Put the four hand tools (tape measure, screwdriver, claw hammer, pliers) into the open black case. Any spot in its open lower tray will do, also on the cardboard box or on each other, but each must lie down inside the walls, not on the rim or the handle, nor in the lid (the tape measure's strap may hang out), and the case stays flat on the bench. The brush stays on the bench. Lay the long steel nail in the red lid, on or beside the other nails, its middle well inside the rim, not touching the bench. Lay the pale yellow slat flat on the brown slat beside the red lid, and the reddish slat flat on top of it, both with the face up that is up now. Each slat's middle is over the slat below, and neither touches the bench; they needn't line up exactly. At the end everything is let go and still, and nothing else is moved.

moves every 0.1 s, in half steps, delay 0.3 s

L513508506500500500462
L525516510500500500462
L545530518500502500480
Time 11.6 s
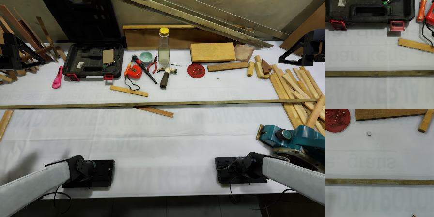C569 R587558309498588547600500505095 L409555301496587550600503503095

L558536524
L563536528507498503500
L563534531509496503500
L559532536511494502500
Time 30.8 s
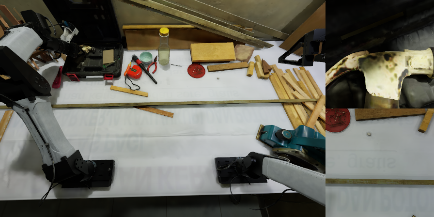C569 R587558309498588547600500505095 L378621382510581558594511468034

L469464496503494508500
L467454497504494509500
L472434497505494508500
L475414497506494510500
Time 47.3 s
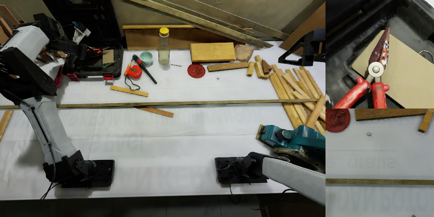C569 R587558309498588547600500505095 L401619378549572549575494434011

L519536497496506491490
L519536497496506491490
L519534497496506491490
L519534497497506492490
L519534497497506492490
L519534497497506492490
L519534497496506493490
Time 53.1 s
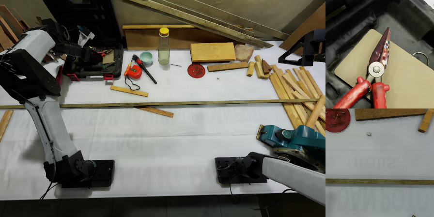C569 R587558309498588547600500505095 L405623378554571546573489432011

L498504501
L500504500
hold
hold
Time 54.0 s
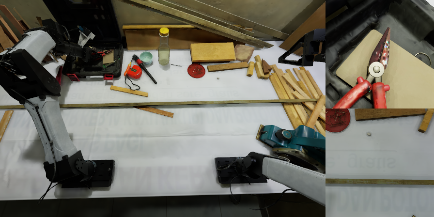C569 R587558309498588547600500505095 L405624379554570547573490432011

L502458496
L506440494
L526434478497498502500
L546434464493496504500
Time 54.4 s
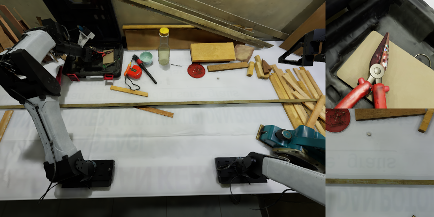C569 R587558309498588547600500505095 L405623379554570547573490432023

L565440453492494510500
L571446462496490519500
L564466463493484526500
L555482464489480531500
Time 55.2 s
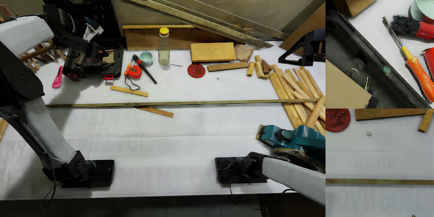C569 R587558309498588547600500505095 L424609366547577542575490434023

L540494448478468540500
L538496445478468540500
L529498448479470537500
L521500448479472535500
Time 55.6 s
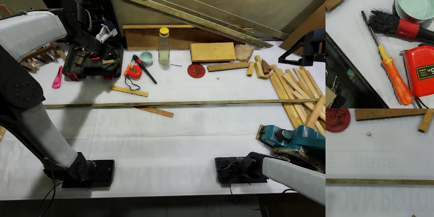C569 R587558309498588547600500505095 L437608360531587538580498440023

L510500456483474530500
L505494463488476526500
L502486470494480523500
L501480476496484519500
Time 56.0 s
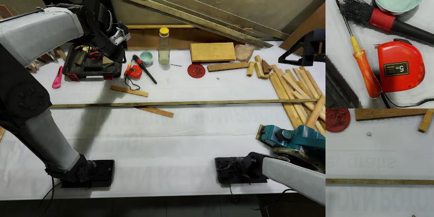C569 R587558309498588547600500505095 L448608353516593532584504446023

L503478479497486518500
L501478483498488516500
L497476488500490514500
L495476492501490513500
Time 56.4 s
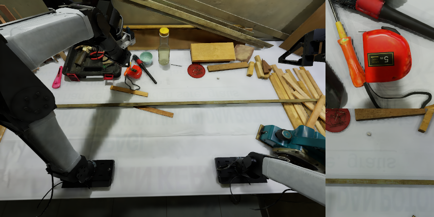C569 R587558309498588547600500505095 L452609348508596527587506451023

L495478492501492513500
L496478491503492512500
L497476492503494512500
L492476495503494512500
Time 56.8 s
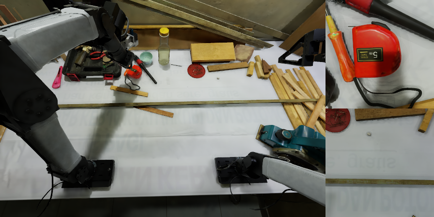C569 R587558309498588547600500505095 L455609346506597525588507453023

L486480497503494512500
L483480499502494511500
L482480502504494509500
L482480502504496509500
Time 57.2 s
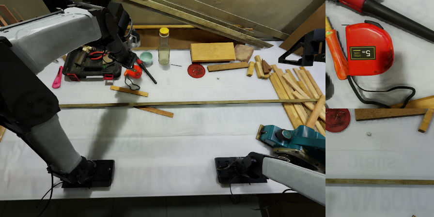C569 R587558309498588547600500505095 L457608344504597525588508453023

L483480504504496509500
L486480504504496509500
L489486502504496507500
L494494499
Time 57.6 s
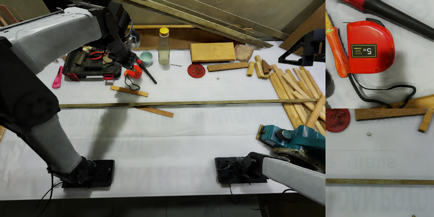C569 R587558309498588547600500505095 L457608344503597525588509454023

hold
L500508496
L501512497
L500512496
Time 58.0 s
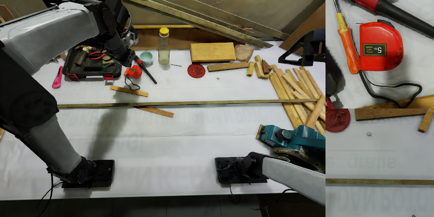C569 R587558309498588547600500505095 L455605345499596528589513456023

L500510496
L501510497
L502506499
L501504502
L501504502
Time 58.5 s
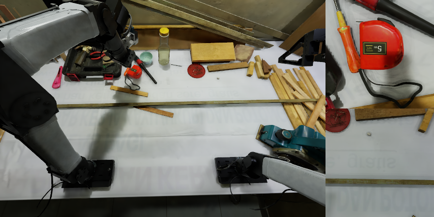C569 R587558309498588547600500505095 L455605345499596527589514456023

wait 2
L504512507499502498540
L506522513499502498540
L507540522499504498540
L508558531498504501531
L508576535497506499522
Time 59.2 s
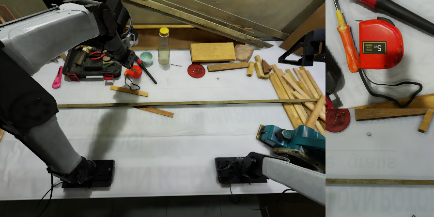C569 R587558309498588547600500505095 L455605344499596527589514456053

L509582537497508499507
L508572535500508500500
L509564532502508499500
L508558528502506499500
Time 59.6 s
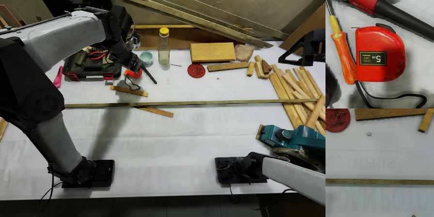C569 R587558309498588547600500505095 L456612347498596526588514455093

L505554523
L504552517
L501550513
L502544511
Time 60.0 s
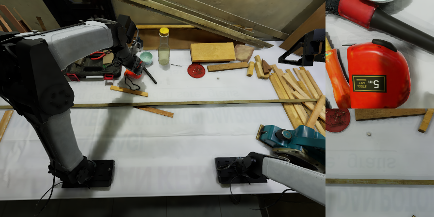C569 R587558309498588547600500505095 L457620352499596527587514453094

L501542509
L500542507
L499542506
L499542506
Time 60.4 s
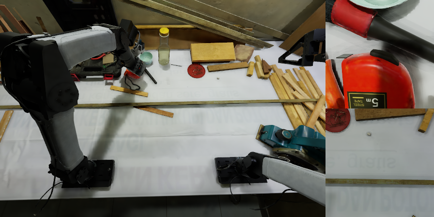C569 R587558309498588547600500505095 L458624353499596528587514453094

L498538504494504499500
L497532502494504499500
L497526502
L497522502
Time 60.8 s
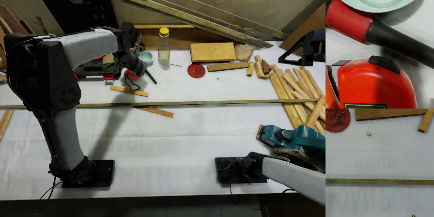C569 R587558309498588547600500505095 L458627354499596528587515453094

L495520503
L495520503
L495518503
L497510502
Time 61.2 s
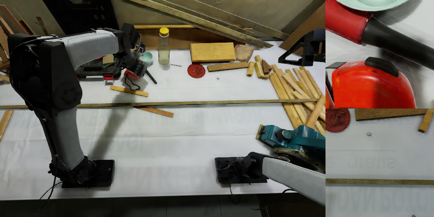C569 R587558309498588547600500505095 L458628354500596528587514452094

L500500504
L500496504
L500496504
L499496503
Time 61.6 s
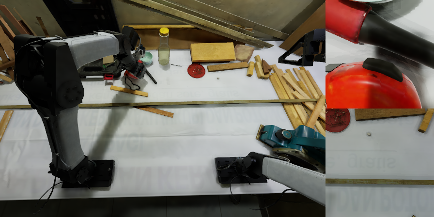C569 R587558309498588547600500505095 L457631354500597526586513451094

L501496502
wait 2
L501498502501500502462
L501498502501500502462
L500498500501500502479
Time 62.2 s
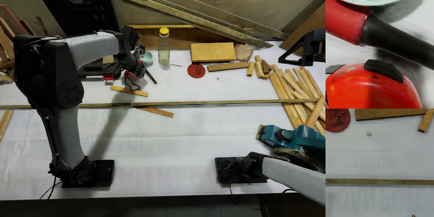C569 R587558309498588547600500505095 L457631354500597526586513451094

L502498499500500500488
L502498499500500500488
L502498499500500500488
hold
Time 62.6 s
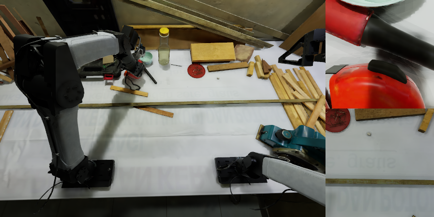C569 R587558309498588547600500505095 L457631354500597526586513451069

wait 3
L501488494
L502478489
L502476489
L501476490
L498464489
L498452489
L496432491
L495412496
L475400502508498497490
L455394500511498498490
L431406497509498499490
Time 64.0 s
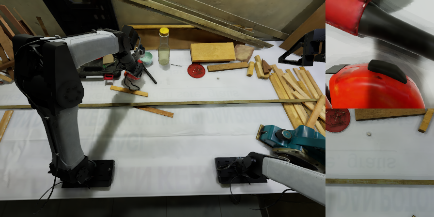C569 R587558309498588547600500505095 L457629353499597523586512451069

L411420498508498497490
L402440503506498498490
L405454504
L415460512504502500490
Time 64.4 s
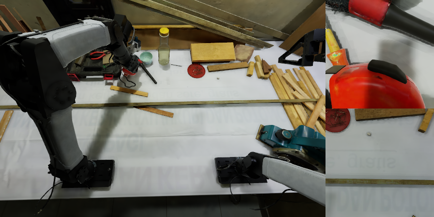C569 R587558309498588547600500505095 L451620353499597525587513452069

L422458519506504498490
L428454537508504497490
L430460550509502496490
L433478555505502497490
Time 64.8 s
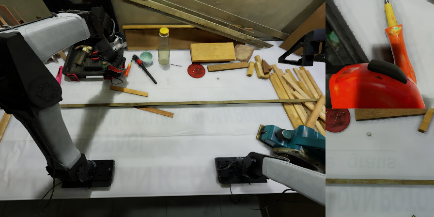C569 R587558309498588547600500505095 L435616355498597524588513455069

L434500549
L445512540
L456514531496504498490
L470516517
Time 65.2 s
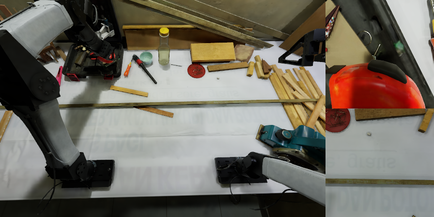C569 R587558309498588547600500505095 L423610364498595530589515457069

L482518512
L493526507
L500530507
L502530506
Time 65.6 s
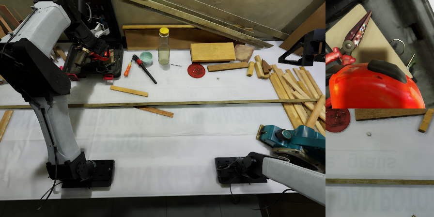C569 R587558309498588547600500505095 L415613370498596529589515457069

L503528508
L502526511
L502522511
L503518512
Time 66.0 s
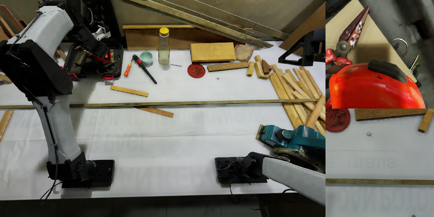C569 R587558309498588547600500505095 L415617370498596527589514456069

L504518509
L505518508
L505516508
L505508508
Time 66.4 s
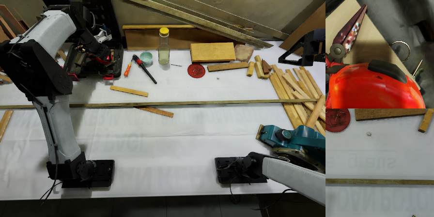C569 R587558309498588547600500505095 L415620371498596527589514456069

L504506507
L505508504
L505506504
L505506504
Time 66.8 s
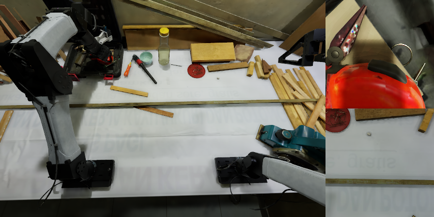C569 R587558309498588547600500505095 L415622371498596528589514456069

L505504504
L504504502
L504502502
L504502502
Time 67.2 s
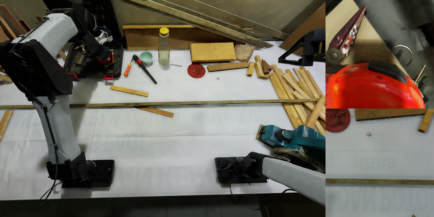C569 R587558309498588547600500505095 L415622371499596528589514456069

L503502501
L503502501
hold
hold
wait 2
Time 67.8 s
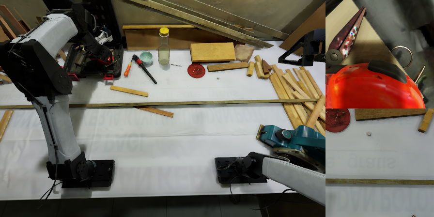C569 R587558309498588547600500505095 L415622372499596529589514456069

L498498501498498501514
L497494499498498501513
L497482499498498501510
L494470499
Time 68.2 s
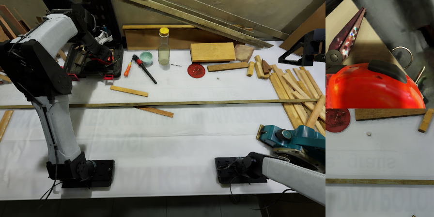C569 R587558309498588547600500505095 L415622372500596529589514456070

L497452495
L500446486494498502500
L521452465491496504500
L540460448488492503500
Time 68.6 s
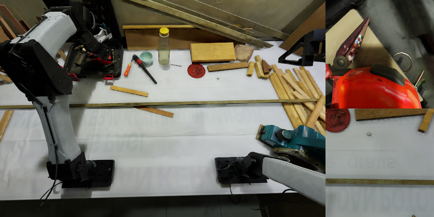C569 R587558309498588547600500505095 L415619374500595532589514456081

L562472434487484506500
L571454437494476509500
L569438448504468514500
L561438458510460515500
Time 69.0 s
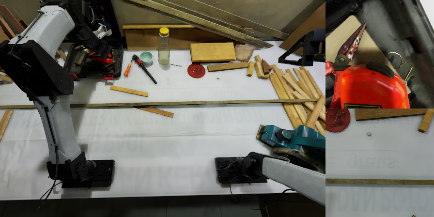C569 R587558309498588547600500505095 L419617371501596529589512456081

L548450460508456516500
L539460461506456517500
L528464465506460517500
L521464465505464516500
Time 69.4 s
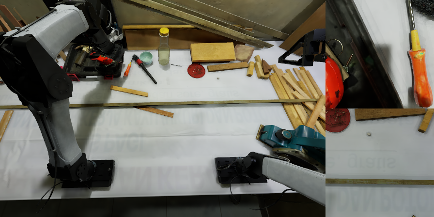C569 R587558309498588547600500505095 L435614362497597526592513463081

L514460470507470515500
L506456472506474513500
L502456473506478513500
L498458475505482511500
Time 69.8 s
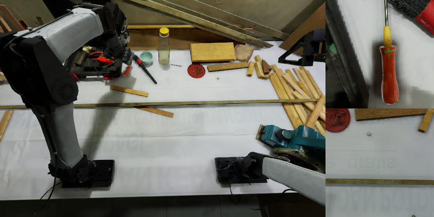C569 R587558309498588547600500505095 L444615358489596525596517476081

L495460474503484512500
L494460475503486512500
L492460477503488512500
L492462477502488511500
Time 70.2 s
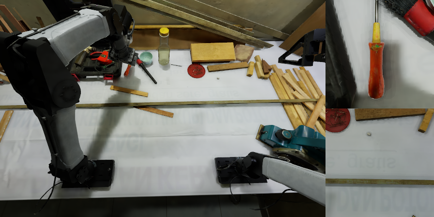C569 R587558309498588547600500505095 L449614356486596525597519483081

L492460477502490511500
L487460480502490511500
L483460480502492511500
L478460484501492513500
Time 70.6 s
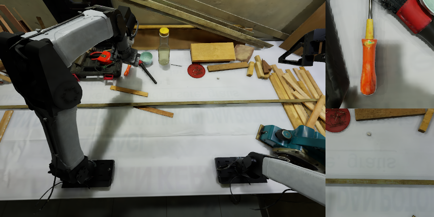C569 R587558309498588547600500505095 L451614354485596525597519486081

L476460485501494513500
L477460486503494512500
L480460487502494511500
L484462489504496509500
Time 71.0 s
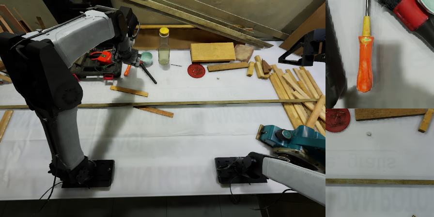C569 R587558309498588547600500505095 L452614353484596524597519487081

L488472493502496506500
L494486499
L498496501
hold
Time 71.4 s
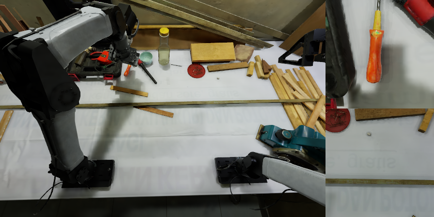C569 R587558309498588547600500505095 L450610352480595525597523489081

L501506502
L502504503
L502504503
L502506503
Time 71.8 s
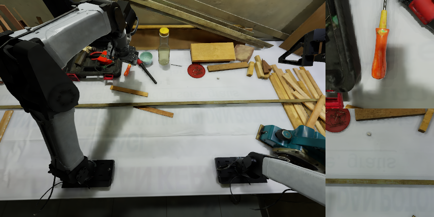C569 R587558309498588547600500505095 L449608351479594525596524490081

L501508502
L501508502
L501508502
L501508502
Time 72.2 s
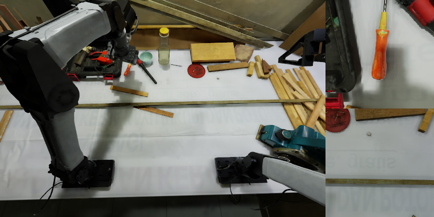C569 R587558309498588547600500505095 L449608352479594526597524490081

L500510500
L502510499
L500524507500502500468
L496536517500502500468
L491562527498500501483
L489584531
L490570525
L486560526
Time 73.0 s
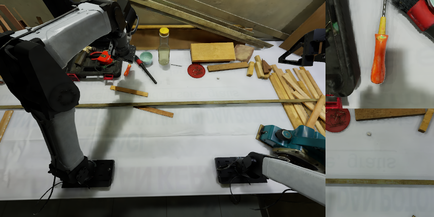C569 R587558309498588547600500505095 L450609353479594527597524490049

L485546524
L488534522
L488542518
L486546511
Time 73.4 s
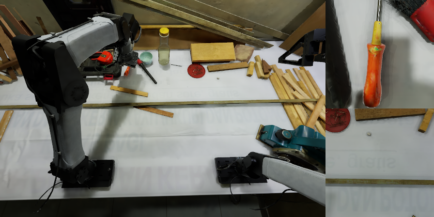C569 R587558309498588547600500505095 L449620357478595524596525490049

L487548509
L487546506
L489542505
L491538504
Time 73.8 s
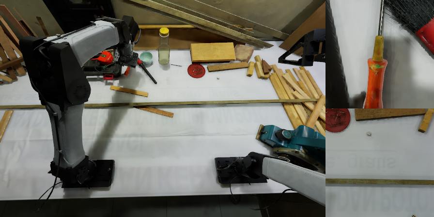C569 R587558309498588547600500505095 L448624360479594526596525490049

L489532502
L490530499
L489530498
L489530498
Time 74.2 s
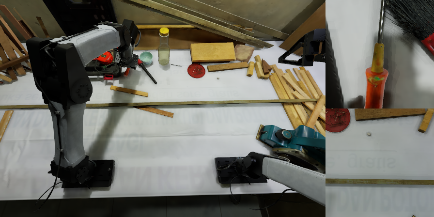C569 R587558309498588547600500505095 L448627361479594527596525490049

L489532498
L490530495
L491526494
L491522494
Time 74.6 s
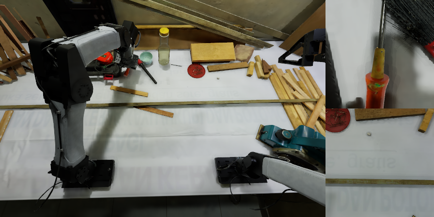C569 R587558309498588547600500505095 L447629362479594527596525491049

L491520494
L491520494
L491520494
L493518493
L495512496
